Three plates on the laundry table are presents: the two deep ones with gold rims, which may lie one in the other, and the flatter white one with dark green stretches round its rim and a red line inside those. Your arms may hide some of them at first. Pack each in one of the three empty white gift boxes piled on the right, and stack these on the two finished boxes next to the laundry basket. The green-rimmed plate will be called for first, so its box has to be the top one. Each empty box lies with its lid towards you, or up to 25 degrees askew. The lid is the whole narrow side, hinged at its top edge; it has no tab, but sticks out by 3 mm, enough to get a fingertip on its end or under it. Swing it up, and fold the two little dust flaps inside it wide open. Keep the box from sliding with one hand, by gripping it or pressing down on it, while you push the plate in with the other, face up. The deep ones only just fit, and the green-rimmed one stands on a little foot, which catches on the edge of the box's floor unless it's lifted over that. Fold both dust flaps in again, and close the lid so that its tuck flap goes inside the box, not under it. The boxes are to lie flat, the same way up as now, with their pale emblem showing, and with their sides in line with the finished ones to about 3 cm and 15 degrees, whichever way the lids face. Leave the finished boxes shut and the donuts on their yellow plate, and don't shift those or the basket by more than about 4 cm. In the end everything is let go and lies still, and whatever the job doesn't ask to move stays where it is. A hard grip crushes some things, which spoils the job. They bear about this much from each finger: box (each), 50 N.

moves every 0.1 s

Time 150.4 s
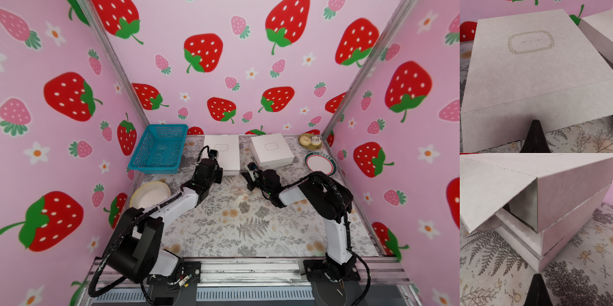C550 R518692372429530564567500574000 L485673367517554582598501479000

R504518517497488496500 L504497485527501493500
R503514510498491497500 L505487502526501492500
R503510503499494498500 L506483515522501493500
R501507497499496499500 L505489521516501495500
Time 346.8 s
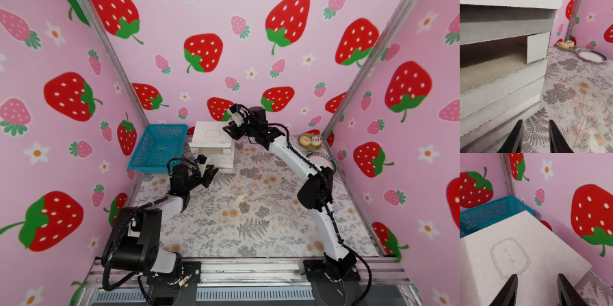C550 R497638404426536557561501579043 L486665365567524570574492433025

R497526502496499492500 L522453542520501496482
R498517502498499494500 L515455531519500496485
R499519503500499496500 L513455527518499496492
R499521504501500497500 L513455525518500495500
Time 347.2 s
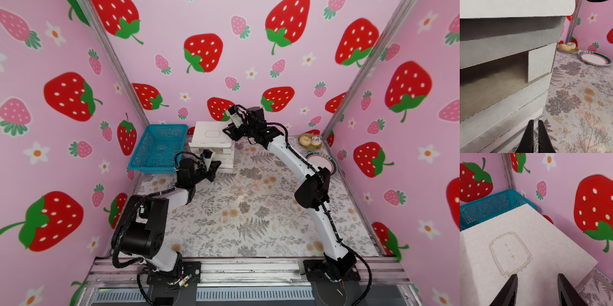C550 R497641403427540555561502579043 L490665371567523570573493432005

R499523505501500497500 L514455526518500495500
R499515504502500498500 L512458523517500495500
R499503504505500500500 L508458517517500495500
R500507503504500499500 L506456515517500495500
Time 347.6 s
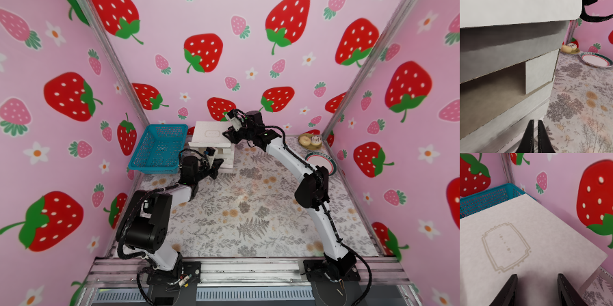C550 R496646404427541555561502579043 L492665374567523570573493432005

R501510502 L505456514518500495500
R502513501 L505456513518501495500
R502516500499500497500 L505456513517501495500
R502517499499500496500 L505456513517501495500
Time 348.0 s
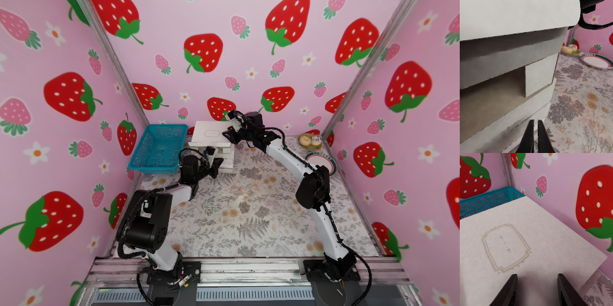C550 R496646404426538556560500580043 L493663375567522571574494433005

R502517499498500496500 L505459511517501495500
R503517499498500496500 L504468507515501496500
R503517499498500496500 L502477503511501497500
R503517499498500496500 L501482502509501498500
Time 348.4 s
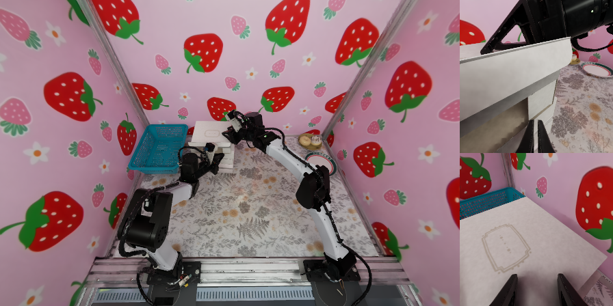C550 R496646404426537556560500580043 L494657377568514572573497432005

R503517499497500495500 L501484501507501499500
R502517499497500495500 L500488501506501499500
R502517499497500495500 L500492500504500500500
R502516499496501496500 L499496500
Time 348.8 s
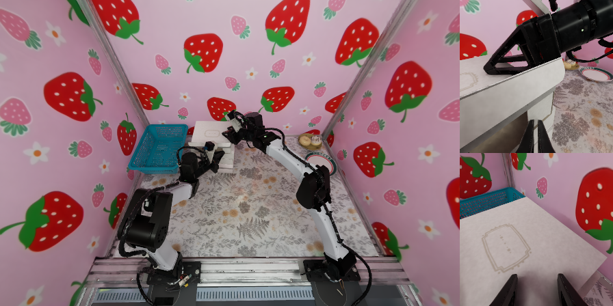C550 R496646404426537556560499580043 L494654378569509572573500431005

R503516499496501496500
R502516499496501496500
R502516499496501497500
R502515499496501497500
R502515499496501497500
R502515499496501497500
R502514499496501497500
R502513500497501497500
R502513500497501497500
R502513500497501497500
R502513499497501497500
R502513500497501497500
R502513500497501497500
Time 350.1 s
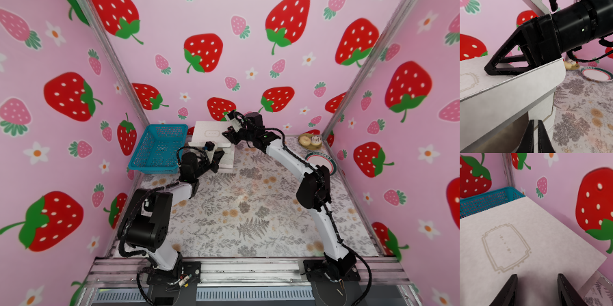C550 R496646404426537556560499580043 L494654378568509572573500431005

R502513500497501498500
R502513500497500498500
R502513500497500498500
R501512499497500498500
R500512498497500498500
R500513498497500498500 L500499499500500500519
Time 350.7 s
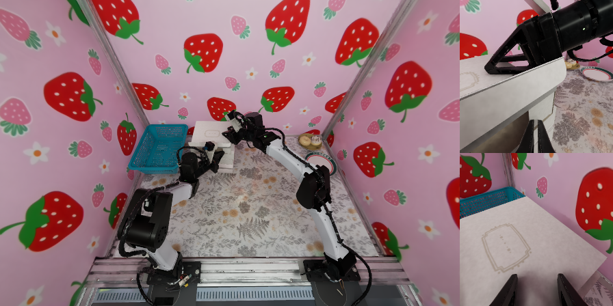C550 R496646404426537556560499580043 L494654378568509572573500431009

R501513499497500498500 L500499499500500500519
R501513499497500498500 L500500499500500500511
R501513499497500498500 L500500500
R501512499497500498500
R501513499497500498500
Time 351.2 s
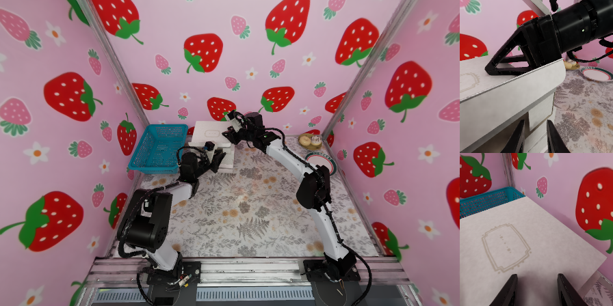C550 R496646404426537556560499580043 L494654378568509573573500431024

R501513499497500498500 L501501500500500500520
R501513499497500498500 L500501500500500500520
R501513499497500498500 L500501500500500500510
R500512499497500498500
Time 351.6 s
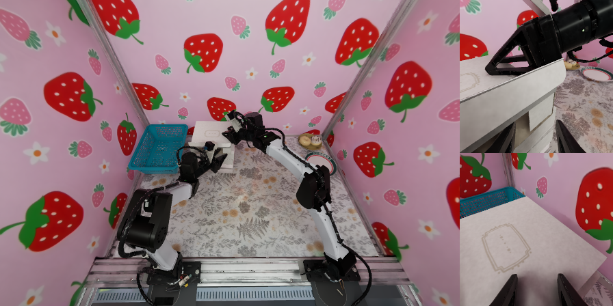C550 R496646404426537556560499580043 L494654378568509573573500432043

R500512499497500498500
R500513499497500498500
R501512499497500498500 L500501500500500500520
R501512499497500498500 L499500501500499500520
R501512499497500498500 L502501502500498500511
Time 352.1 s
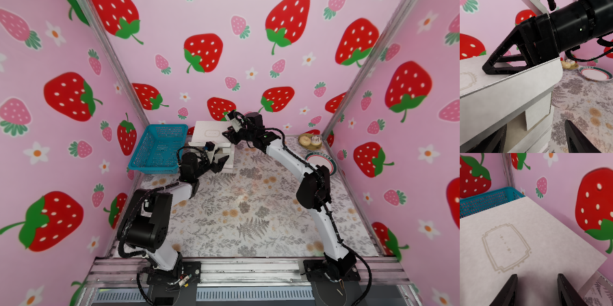C550 R496646404426537556560498580043 L494654377569510572572500431063

R500513498497500498500 L505501503500496499500
R500513498497500498500 L511501503500496499500
R500513498497500498500 L517501502
R501513499497500498500 L513501502
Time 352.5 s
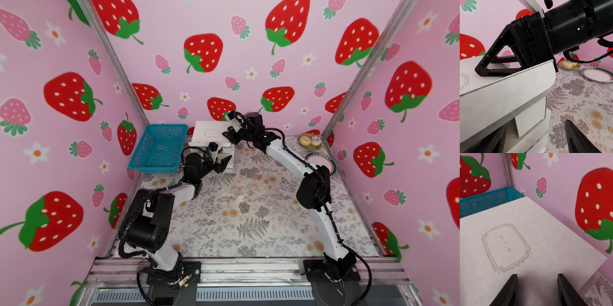C550 R496646404426537556560498580043 L498654377567510574574501433063

R501512499497500498500 L511501503
R501513499497500498500 L509502504500499499500
R501513499497500498500 L508502504
R501513499497500498500 L509500503499501499493
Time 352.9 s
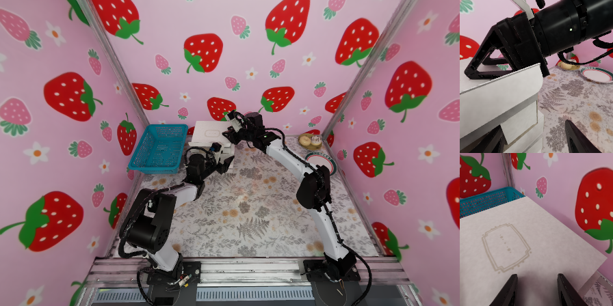C550 R496646404426537556560498580043 L500654377566510574574501433062

R501512499497500498500 L507499503499500499493
R501512499497500498500 L507498501500501498489
R500512499497500498500 L508498497500502498493
R500512499497500498500 L509497494500503498489
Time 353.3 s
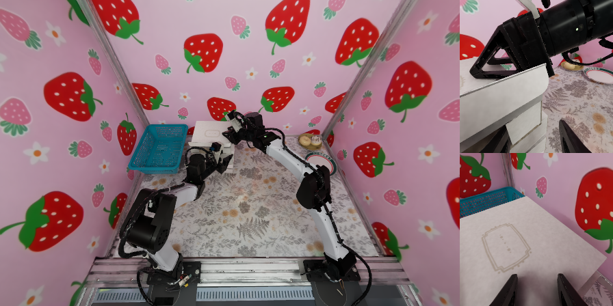C550 R496646404426537556560498580043 L499654378564510576576502436049

R500513499497500498500 L511497490500504498492
R501513499497500498500 L512497488500505498495
R501513499497500498500 L512497487499506498500
R500512499497500498500 L513497489500506498500
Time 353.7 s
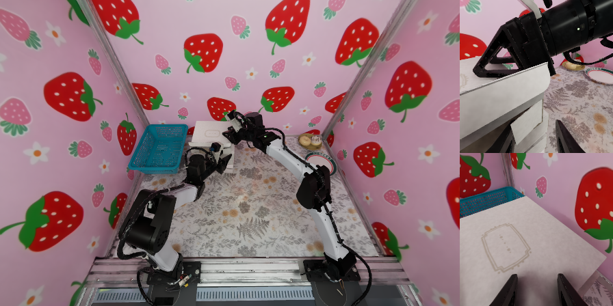C550 R496646404426538556560498580043 L499654377563510577577502436043

R500512499497500498500 L512497490500506498500
R500513499497500498500 L512497490500506498500
R501512499497500498500 L512497490500506498500
R501513499497500498500 L512497491500505498500
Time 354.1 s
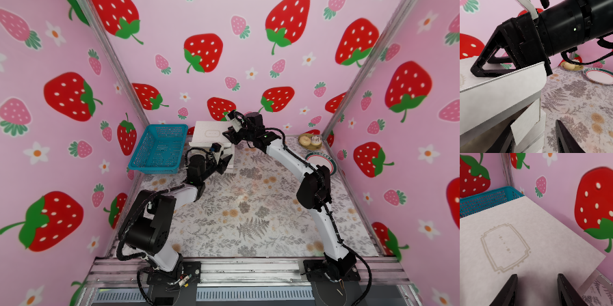C550 R496646404427538557561498580043 L501654376565510575576501435043

R500513500497500498500 L510498493500505499500
R500513499497500498500 L502499498
R500512499497500498500 L492499504
R500512499497500498500 L490499506500496500500
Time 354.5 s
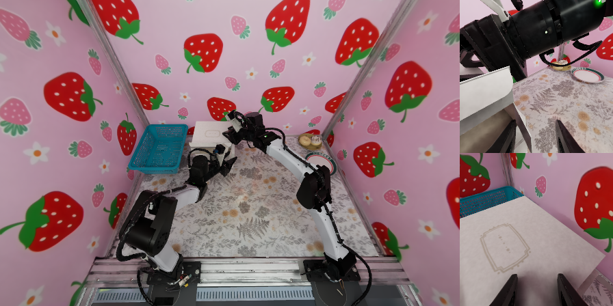C550 R496646404427538557561498580043 L505653373570509571571500429043

R500512500497500498500 L491499506500495500500
R500512500497500498500 L493500505500496500500
R500512499497500498500 L495501504500497500500
R500512500497500498500 L497501503
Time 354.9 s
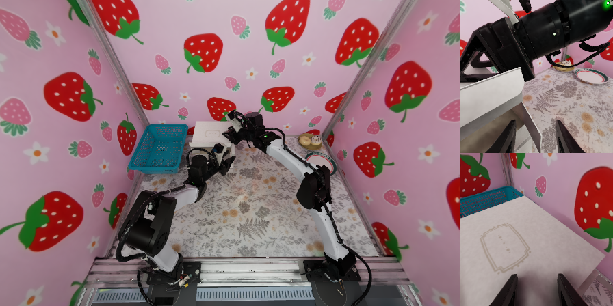C550 R496646404427538557561498580043 L503653374568509572573500431043

R500512500497500498500 L498501502
R500512500497500498500
R500512499497500498500
R500512500497500498500
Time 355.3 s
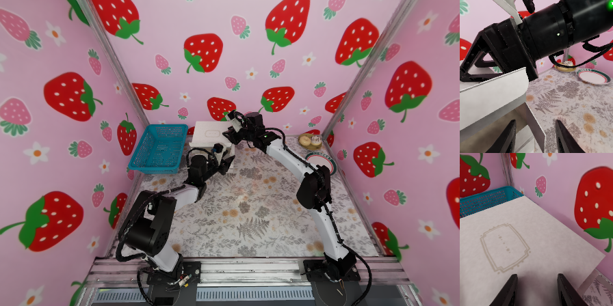C550 R496646404427538557561498580043 L503653375568509573573500432043

R500512500497500498500
R500512500497500498500 L502501497500500500493
R500512499497500498500 L503501494500499500493
R500512500497500498500 L505500493500499500489
R500512500497500498500 L507497493501499500492
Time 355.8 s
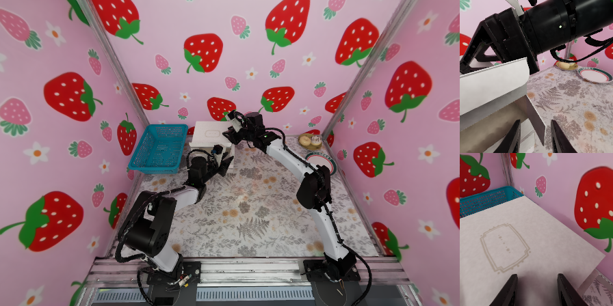C550 R496646404427538557561498580043 L502655374566510574575500434031

R500512500497500498500 L514494492
R500512500497500498500 L518495491
R500512500497500498500 L524496495
R500512499497500498500 L527496499
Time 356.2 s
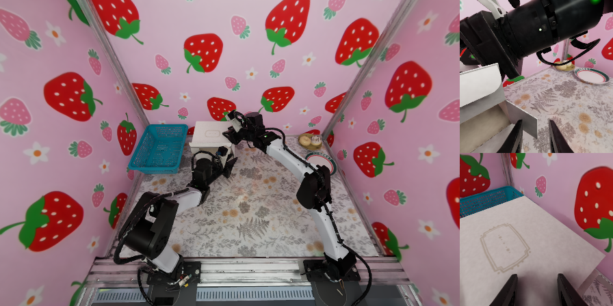C550 R496646404427538557561498580043 L508654371567510574574500433028

R500512500497500498500 L521495498500501499500
R500512500497500498500 L514495498501502499500
R500512500497500498500 L495497491500500499500
R500512500497500498500 L482497482501499500500
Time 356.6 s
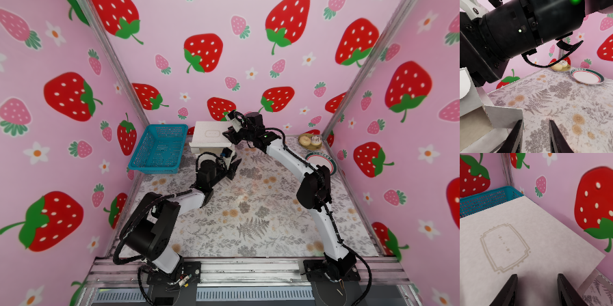C550 R496646404427538557561498580043 L511654368567510573574500432028

R500512499497500498500 L478497478
R500512500497500498500 L478493487502491499500
R500512500497500498500 L482494496502485499500
R500512500497500498500 L481499501500478500500
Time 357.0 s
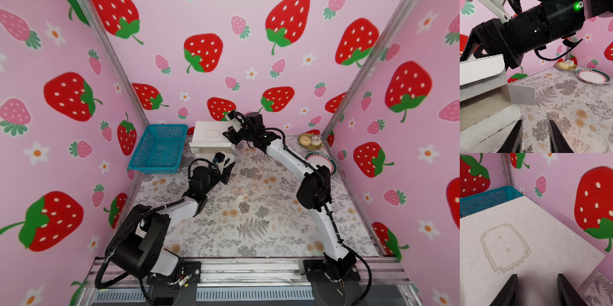C550 R496646404427538557561498580043 L503654364560509580580500440028

R500512500497500498500 L479500503499475500500
R500512499497500498500 L476498504500472499500
R500512500497500498500 L473501504500471499500
R500512499497500498500 L471503504499470499500
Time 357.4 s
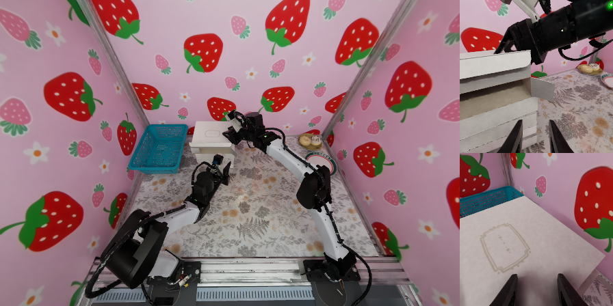C550 R496646404427538557561498580043 L498654364539509592592500461028

R500512499497500498500 L471501504499469499500
R500512500497500498500 L470498503500469499495
R500512500497500498500 L470498502500469499495
R500512500497500498500 L470499502500469499500
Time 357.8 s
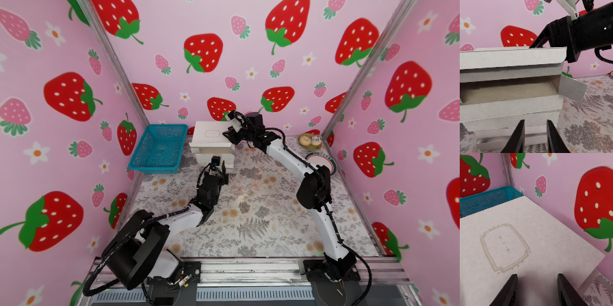C550 R496646404427538557561498580043 L490654364511509599599500489024

R500512500497500498500 L471499503500469499500
R500512500497500498500 L472500504499469500500
R500512500497500498500 L474501505499469500500
R500512500497500498500 L475502503498470500500
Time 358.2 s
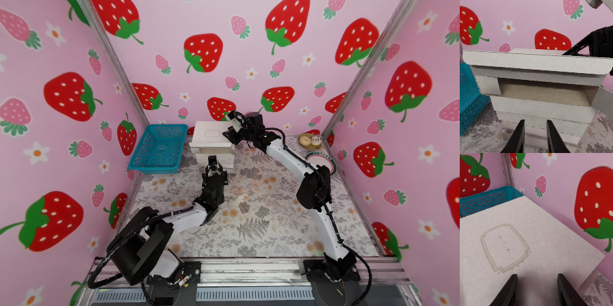C550 R496646404427538557561498580043 L482652364483507598598497518024

R500512500497500498500 L476506501497470501500
R500512500497500498500 L475507500496470502495
R500512500497500498500 L475509499495469503495
R500512500497500498500 L477509508495473503485
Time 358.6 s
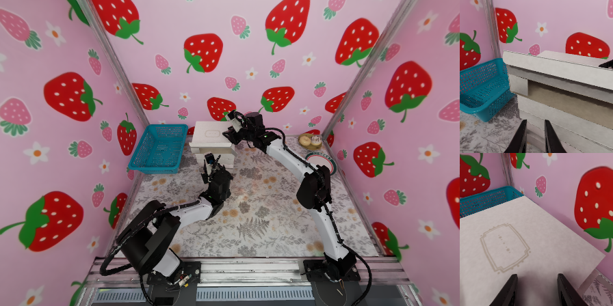C550 R496646404427538557561498580043 L475652365456507589589495545016

R500512500497500498500 L480510515495478504488
R500512499497500498500 L484510518494483504495
R500512500497500498500 L484511517494486505500
R500512500497500498500 L490509513494490504500
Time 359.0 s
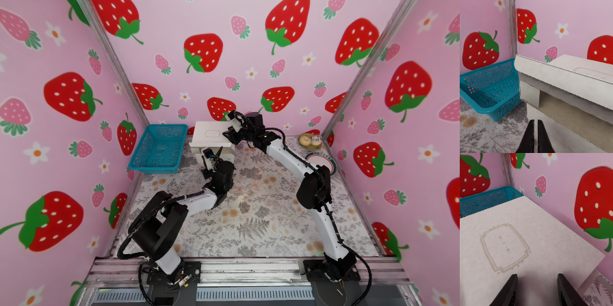C550 R496646404427538557561498580043 L470652370441508581580494559005

R500512500497500498500 L493510511494493504500
R500512500497500498500 L495509510494494504500
R500512500497500498500 L494509510494495504500
R500512500497500498500 L495510510494496504500
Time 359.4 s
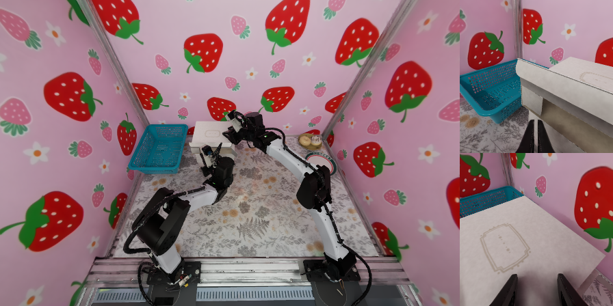C550 R496646404427538557561498580043 L468651372437508577577494563005

R500512500497500498500 L495510510494496504500
R500512500497500498500 L496510510494496504500
R500512500497500498500 L497509509494497504500
R500512499497500498500 L499509506494497504500
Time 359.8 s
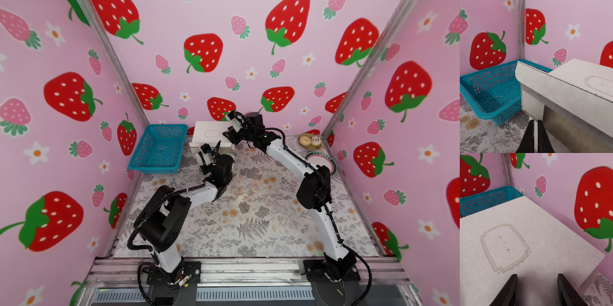C550 R496646404427538557561498580043 L466651374435508576575494565005

R500512500497500498500 L500510504494498504500
R500512500497500498500 L501510504494499504500
R500512499497500498500 L501510504494499504500
R500512499497500498500 L501510504494499504500
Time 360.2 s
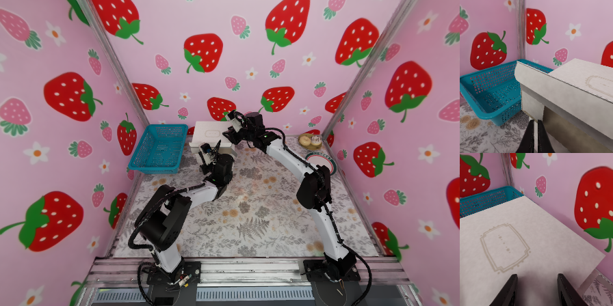C550 R496646404427538557561498580043 L466652375434508575575495566005

R500512500497500498500 L501509503495499503500
R500512500497500498500 L500506501496499502500
R500512500497500498500 L500503500
R500512500497500498500
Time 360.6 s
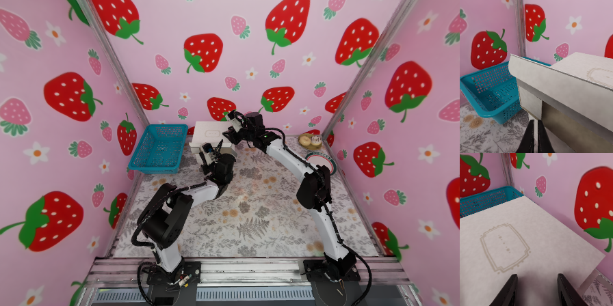C550 R496646404427538557561498580043 L467654375434510574575499567005

R500512499497500498500
R500512499497500498500
R500512500497500498500
R500512500497500498500
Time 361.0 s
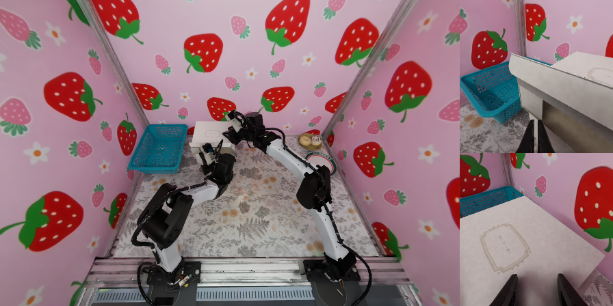C550 R496646404427538557561498580043 L466654375434510574574500567005

R500512500497500498500 L500499500500500500521
R500512500497500498500 L500499500500500500521
R500512500497500498500 L500499500500500500511
R500512500497500498500
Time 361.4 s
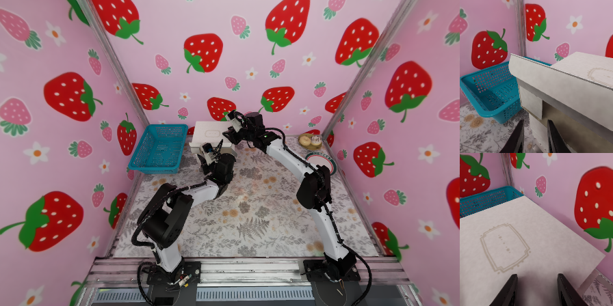C550 R496646404427538557561498580043 L466654375433510574574500567025

R500512500497500498500
R500512499497500498500
R500512500497500498500 L500500500500500500521
R500512500497500498500 L500499500501500500521
R500512499497500498500 L500499500501500500512
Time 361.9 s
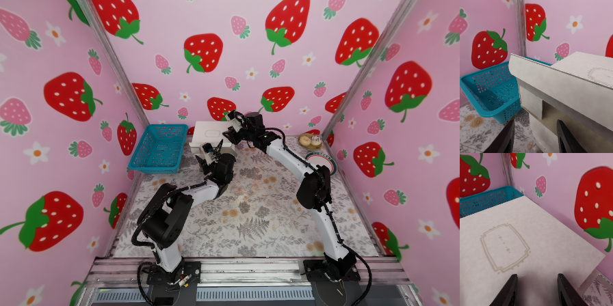C550 R496646404427538557561498580043 L466654375433510574574500567046

R500512500497500498500
R500512500497500498500
R500512500497500498500
R500512500497500498500 L500501500500501501521
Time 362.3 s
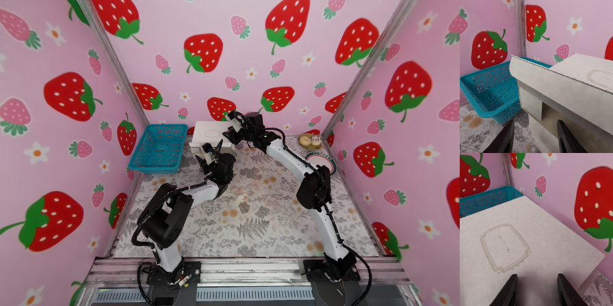C550 R496646404427538557561498580043 L467653375433509574574498567051

R500512500497500498500 L500501500499501501521
R500512500497500498500 L492502501499499501511
R500512500497500498500 L485504501498497501500
R500512500497500498500 L480504502499496500500
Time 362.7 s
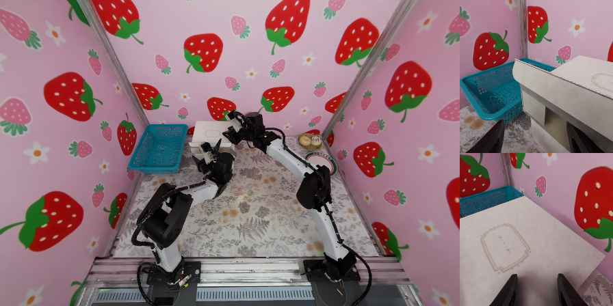C550 R496646404427538557561498579043 L464653376432509573573498568067

R500512499497499498500 L479504502499495500500
R499512499497499499500 L484504501499497500500
R499512499 L487503501499497500500
R498512499 L489503500
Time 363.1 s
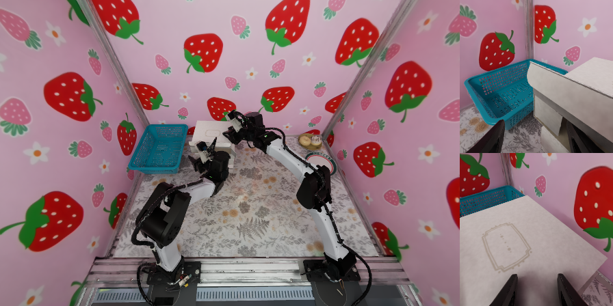C550 R497646404427538557561498579043 L460653376429509570570499571067

R499511499 L491503500
R498511499 L491503500499499500500
R498512499 L493503500
R498512499 L495502499500499500493
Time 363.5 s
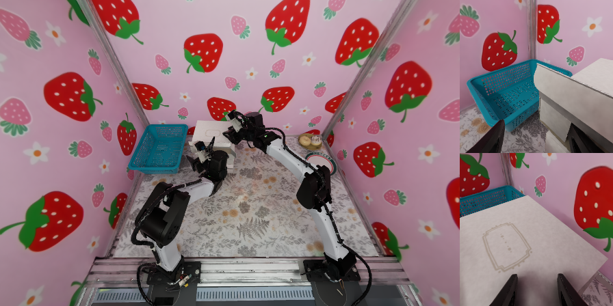C550 R497646404427538557561498579043 L458653377428509569569499572065

R499511499 L496502498500500500493
R499511499 L497501496499500500488
R499511499 L496501493499499500491
R498511499 L495500489499498500487
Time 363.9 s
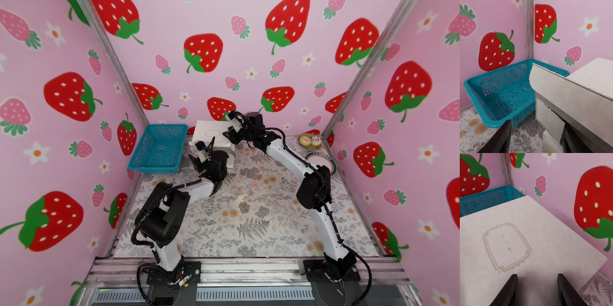C550 R497646404427538557561498579043 L458653377429509570570499571051

R499512499 L493500486499498500492
R499511499 L492500486
R499511499 L494497489
R498512499 L496494493
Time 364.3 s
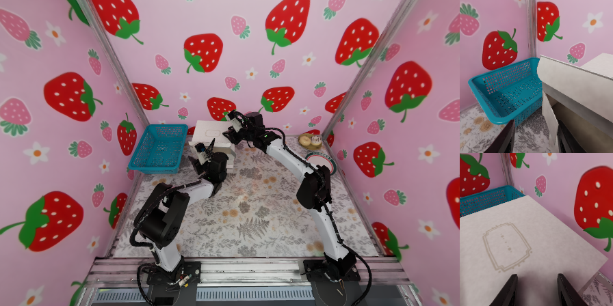C550 R497646404427538557561498579043 L457655375428510569569501572045

R498511499 L496494494
R498511499 L497494494
R499511499 L497494494
R499511500 L497495495
